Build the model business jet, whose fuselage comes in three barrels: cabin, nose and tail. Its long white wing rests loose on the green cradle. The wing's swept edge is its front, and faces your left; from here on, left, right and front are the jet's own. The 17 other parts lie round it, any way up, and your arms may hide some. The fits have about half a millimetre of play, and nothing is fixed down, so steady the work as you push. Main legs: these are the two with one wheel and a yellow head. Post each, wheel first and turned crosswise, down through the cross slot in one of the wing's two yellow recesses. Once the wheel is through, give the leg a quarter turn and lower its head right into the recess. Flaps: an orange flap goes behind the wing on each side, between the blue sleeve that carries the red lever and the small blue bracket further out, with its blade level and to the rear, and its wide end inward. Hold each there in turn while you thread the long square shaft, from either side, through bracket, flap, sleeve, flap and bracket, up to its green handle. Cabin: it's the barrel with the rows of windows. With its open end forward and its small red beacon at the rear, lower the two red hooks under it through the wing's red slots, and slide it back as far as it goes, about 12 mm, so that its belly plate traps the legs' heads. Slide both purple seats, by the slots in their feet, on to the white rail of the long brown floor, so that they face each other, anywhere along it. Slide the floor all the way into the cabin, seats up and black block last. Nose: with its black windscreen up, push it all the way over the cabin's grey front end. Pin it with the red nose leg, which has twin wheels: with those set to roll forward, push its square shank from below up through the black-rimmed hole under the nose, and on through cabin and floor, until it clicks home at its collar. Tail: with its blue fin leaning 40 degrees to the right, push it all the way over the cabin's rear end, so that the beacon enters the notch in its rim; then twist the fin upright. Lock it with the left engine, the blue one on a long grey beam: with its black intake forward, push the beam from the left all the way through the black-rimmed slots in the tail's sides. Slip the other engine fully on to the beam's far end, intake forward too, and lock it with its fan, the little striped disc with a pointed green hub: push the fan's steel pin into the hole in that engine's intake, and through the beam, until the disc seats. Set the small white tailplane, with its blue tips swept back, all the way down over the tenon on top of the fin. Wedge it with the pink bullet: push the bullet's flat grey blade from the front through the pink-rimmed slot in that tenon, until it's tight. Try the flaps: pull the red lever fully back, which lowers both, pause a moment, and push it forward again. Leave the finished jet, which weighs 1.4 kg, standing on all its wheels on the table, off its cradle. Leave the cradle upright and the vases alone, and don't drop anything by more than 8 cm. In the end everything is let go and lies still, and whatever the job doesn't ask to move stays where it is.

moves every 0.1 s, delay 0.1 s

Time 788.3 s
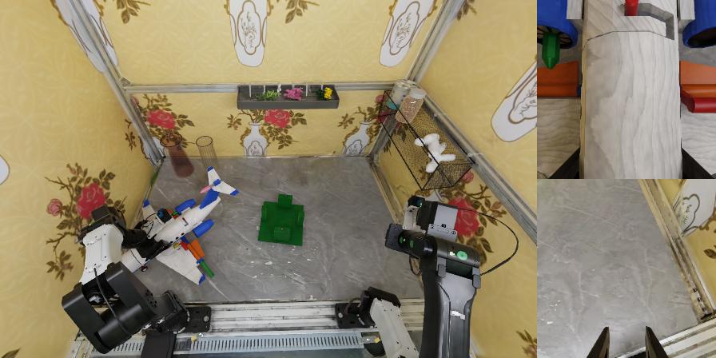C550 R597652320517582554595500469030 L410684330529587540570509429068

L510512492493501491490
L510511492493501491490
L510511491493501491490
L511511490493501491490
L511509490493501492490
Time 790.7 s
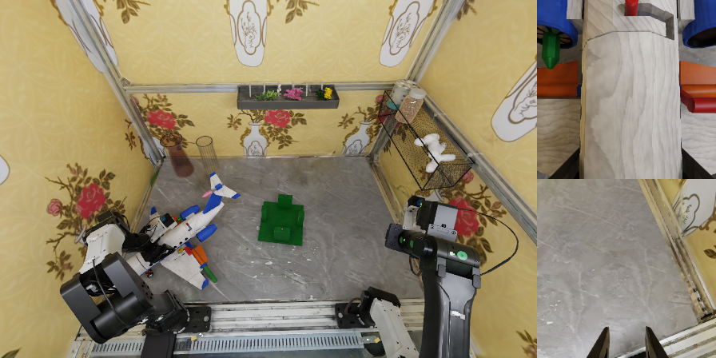C550 R597652320517582554595500469030 L412689328537587534569499428068

L499508501
L499506501
L499504501
L499503501
L499503501
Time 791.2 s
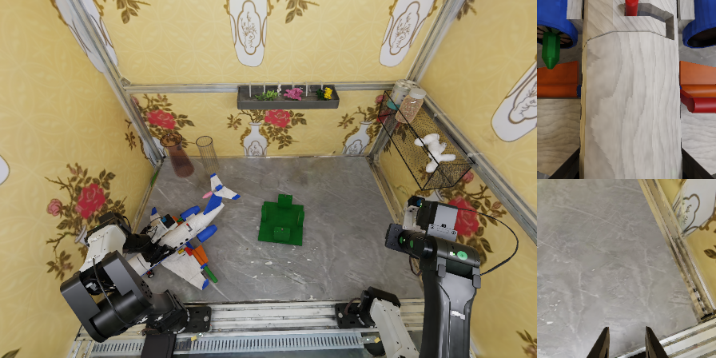C550 R597652320517582554595500469030 L412690328536587534569499428068

L500503500
L500502500
L500502500
L500502500
L499502500
L499502499
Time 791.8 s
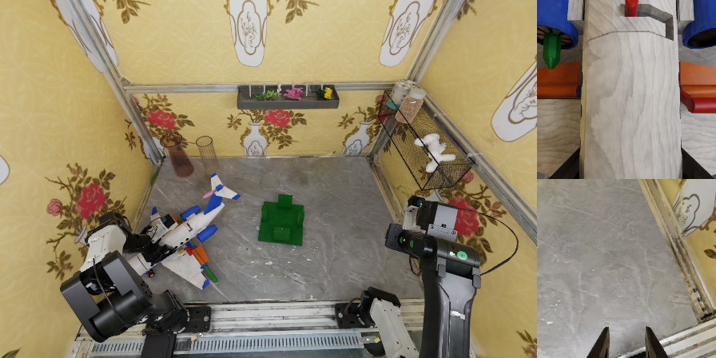C550 R597652320517582554595500469030 L413690328537586535569499428068

L499502499
L498502499
L498502498
L498502498
L498502498
L498502498
L499502498499500501524
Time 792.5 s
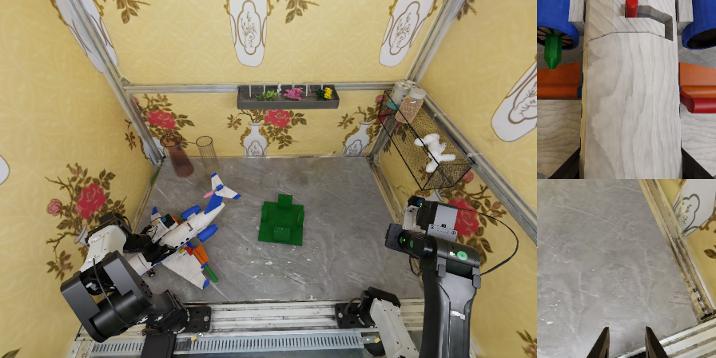C550 R597652320517582554595500469030 L413690329538586535569500428068

L500502499499500501524
L500502499499500501522
L499507492494500502500
L498511488491500502500
L497512486489499503500
